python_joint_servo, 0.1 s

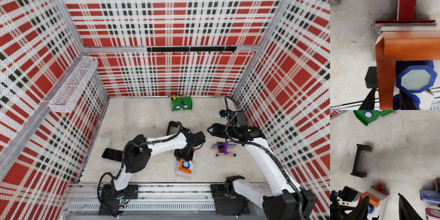R joints 7 62 58 -50 -16 18, 275 -218 208, 51 35 -78, 2 -92 -40, 39. L joints -65 119 97 -69 0 -48, 166 -51 81, -1 1 -100, -30 -95 -1, 36. Camera -122 51 885, 63 0 -77, 0 -100 0
right.servo_j([0.131, 1.075, 1.009, -0.876, -0.288, 0.320])
right.gripper.move(0.039)
left.servo_j([-1.134, 2.070, 1.694, -1.212, 0.001, -0.830])
left.gripper.move(0.036)

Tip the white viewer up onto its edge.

left.servo_j([-1.122, 1.992, 1.717, -1.235, 0.001, -0.709])
